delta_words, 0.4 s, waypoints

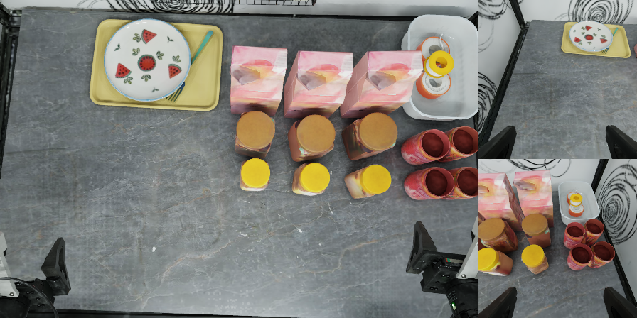R 342 607 -25, 9 60 80, 99 -1 -11, 88. L -325 617 -49, -7 62 78, 100 0 8, 90. Camera 865, 1 99 15, 100 -1 0

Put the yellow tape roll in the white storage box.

R left 9 down 10 near 26 tipnear 2 cw 1 tipleft 1 open 1 L right 0 tipaway 0 open 1
